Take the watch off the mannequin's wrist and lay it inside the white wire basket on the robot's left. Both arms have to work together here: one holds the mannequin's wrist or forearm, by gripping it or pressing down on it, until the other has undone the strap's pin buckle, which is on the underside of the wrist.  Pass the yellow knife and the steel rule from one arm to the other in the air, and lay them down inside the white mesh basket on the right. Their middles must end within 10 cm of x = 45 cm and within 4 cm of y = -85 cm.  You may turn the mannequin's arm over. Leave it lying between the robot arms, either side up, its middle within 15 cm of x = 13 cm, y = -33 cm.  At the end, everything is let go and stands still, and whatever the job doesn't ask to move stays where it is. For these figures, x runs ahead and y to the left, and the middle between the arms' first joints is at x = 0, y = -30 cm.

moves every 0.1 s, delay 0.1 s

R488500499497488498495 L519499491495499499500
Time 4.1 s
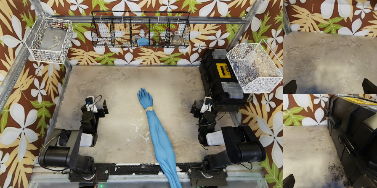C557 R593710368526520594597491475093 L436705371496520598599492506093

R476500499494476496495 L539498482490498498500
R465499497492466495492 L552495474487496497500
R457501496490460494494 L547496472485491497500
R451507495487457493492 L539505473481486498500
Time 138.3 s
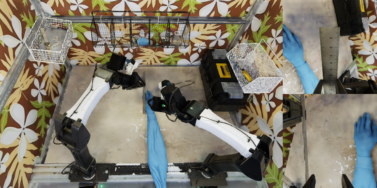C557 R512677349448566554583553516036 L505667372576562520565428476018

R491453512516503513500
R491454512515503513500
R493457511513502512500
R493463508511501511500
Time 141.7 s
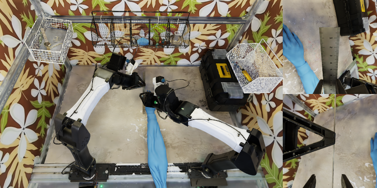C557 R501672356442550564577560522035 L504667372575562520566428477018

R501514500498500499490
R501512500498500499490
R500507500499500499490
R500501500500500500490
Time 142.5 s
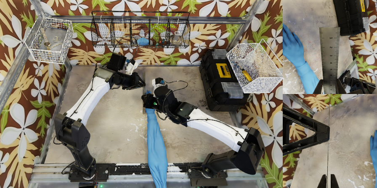C557 R501675356442551563577560521004 L505667372575562520566428477018

R503501500
R502501500
hold
hold
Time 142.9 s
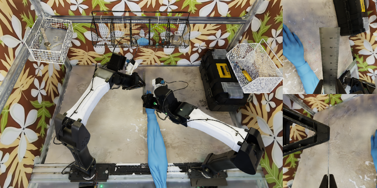C557 R501675356442551563577561521002 L505667372575562520566428477018

R501501499501500498505
hold
hold
R502501501
R502501500
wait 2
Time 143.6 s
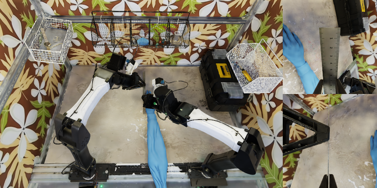C557 R501675356442551564577560521002 L505667372575562520566428477018

hold
L500500500500500500522
L500500500500500500522
L500500500500500500514
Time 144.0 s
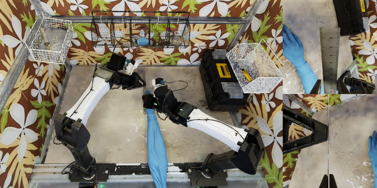C557 R502676356444552564579558521002 L505667372575562520566428477032

R497495500499499503500
R496494500499499504500
R496494500500499504500
R496494500500499504500 L488491497
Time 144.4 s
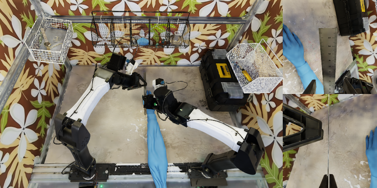C557 R502677356445553564579557521002 L505667372575562520566428477039

R497494500500499503500 L477482493
R497494501500500503500 L477479492
R509487494500500501500 L476473493
R521479489501501500500 L478471491502502498500
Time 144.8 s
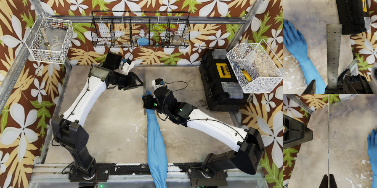C557 R502677356444553563578558521002 L499665371574564520567429479039

R532473483501501498500 L477473490
R527480486 L483480492
R532491497499502492500 L483480491
R535500507498503486500 L482480490
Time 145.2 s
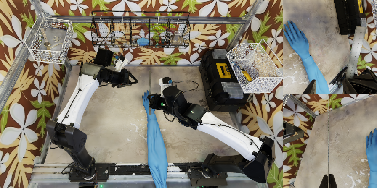C557 R509667352442549565577561522002 L492659369575563521567429478039

R543498513498504483500 L478476490
R534494509499502486500 L482480492
R535493508499501486500 L491488493
R537493507499501485500 L498495494499503499500
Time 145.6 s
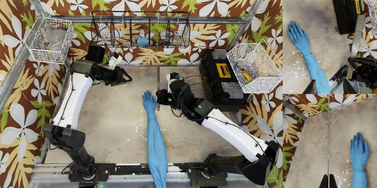C557 R519666356452556567584552516002 L486653368575563522566429477039

R544491511499502484500 L500497497
R534493507499501487500 L500496499
R534495507498501486500 L500496501
R535497507498501485500 L500496502
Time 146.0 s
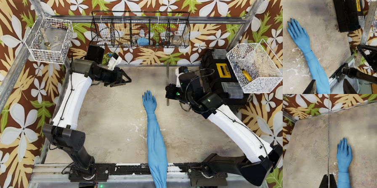C557 R531662361461560570589543513002 L486653366575563520566429477039

R542494511498502483500 L500497502
R533498510497501485500 L500499502
R533501509496501484500 L501502502
R535502510496501484500 L501503502
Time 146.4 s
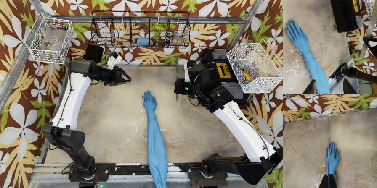C557 R541657364469562572593535510002 L486651366576562520565428475039

R542499513496502483500 L500504503
R534499510497501485500 L500504503
R533499509496501485500 L500503502
R535500509496501484500 L500502501
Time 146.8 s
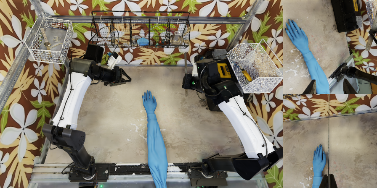C557 R552654369480566572597523506002 L486651366576562520565428476039

R543498514496503483500
R535500510496502485500
R535499510496502485500
R537499510495502484500
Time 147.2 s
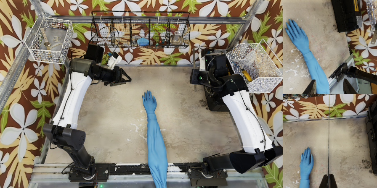C557 R563651373490568573599512503002 L486652366576562520565428476039

R544496514496503483500
R536499510496503486500
R535501509495502486500
R537500509495502485500
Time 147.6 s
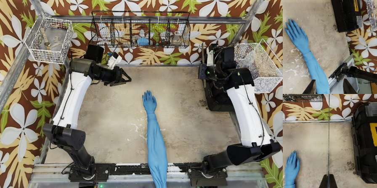C557 R574648378500568573600501499002 L486652366576562520565428476039

R544497513495504484500
R536500509495503486500
R536502508494503486500
R539503507493503486500
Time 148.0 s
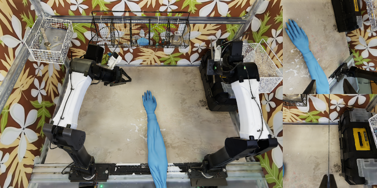C557 R585645382511568573599490494002 L486652366576562520565428476039

R546502509493504485500
R538504507494503488500
R537507505493503488500
R539507504492503488500
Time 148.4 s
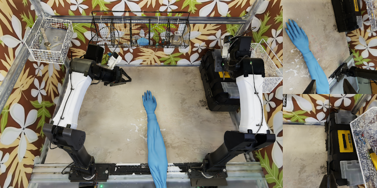C557 R597643385521567571597480490002 L486652366576562520565428476039

R547505506492504488500
R538507504493503490500
R538510502492503490500
R539511501491503490500
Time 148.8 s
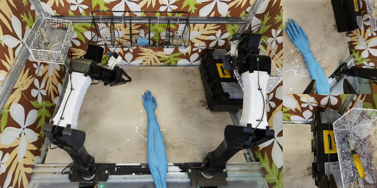C557 R609642386530567568595471486002 L486652366576562520565428476039

R544511503491504490500
R539511503491504491500
R533512501491503492500
R527510501492502493500
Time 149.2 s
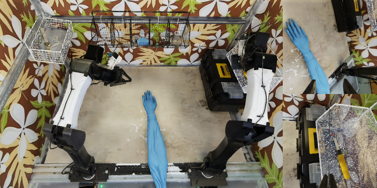C557 R621643388538567564591463484002 L486652366576562519565428476039

R526510500493502494500
R525510499493502494500
R521510500493502495500
R518508501494501496500
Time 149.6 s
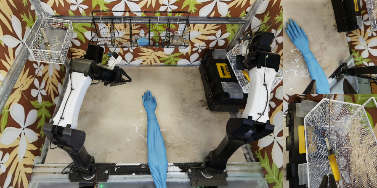C557 R627644388543567561589458483002 L486652366576562520565428476039

R516508501495501496500
R515510500495502497500
R514510500495502497500
R515511501495502497500
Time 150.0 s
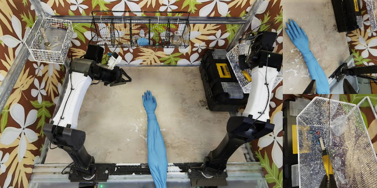C557 R631644388545566560588456483002 L486652366576562520565428476039

R513511502495501497500
R511510503495501498500
R508509503496501498500
R507508503496501499500
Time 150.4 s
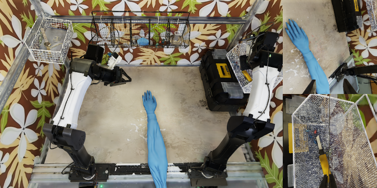C557 R633644388546566559587454483002 L486652366576562520565428476039

R506508501496501499500
R506508501496501499500
R505509499496501499500
R503507498497501500500
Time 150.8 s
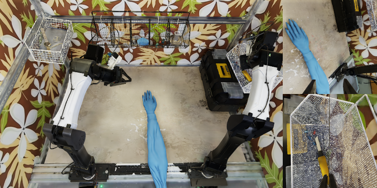C557 R634645389547567558587453483002 L486652366576562520565428476039

R501503498
R500503499
hold
hold
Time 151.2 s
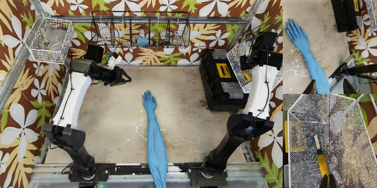C557 R634646388547568556587453484002 L486652366576562520565428476039

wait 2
R510511499496500500500
R521522498492500500500
R530531497489500500500
R531536498487499501500
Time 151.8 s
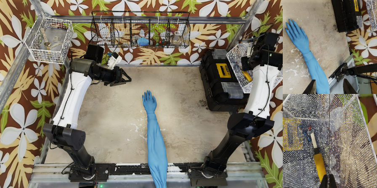C557 R639649387549569553586451484002 L486652366576562520565428476039

R517527499491497501500
R512524500491496501500
R509519499493496501500
R511520500493497501500
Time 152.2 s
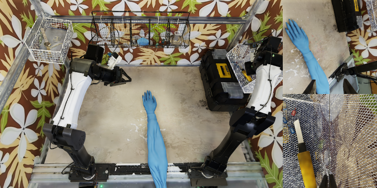C557 R647657386549575544586450489002 L486652366576562520565428476039

R510521499493498501500
R506520499494498501500
R503517499495498501500
R501513499496498501500
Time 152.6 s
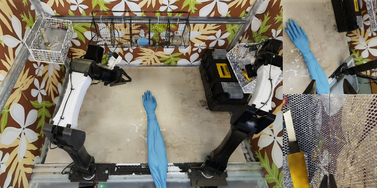C557 R650663386548578540586450493002 L486652366576562520565428476039

R502510500497498500500
R502510500497499500500
R502513500496499501500
R503514500496499500500
